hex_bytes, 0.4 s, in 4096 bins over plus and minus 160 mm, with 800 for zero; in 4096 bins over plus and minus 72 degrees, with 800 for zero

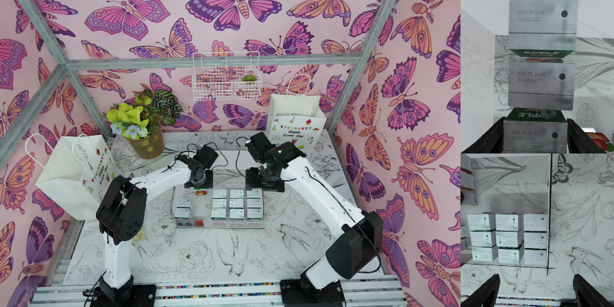R 99 702 419, -8 97 25, 100 8 -1, 74. L -129 843 525, -5 92 39, 100 5 0, 62. Camera 919, -1 78 62, 100 1 0

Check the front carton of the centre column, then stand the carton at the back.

7FB7FE8018027FC8015208BB7D95CE800800800513
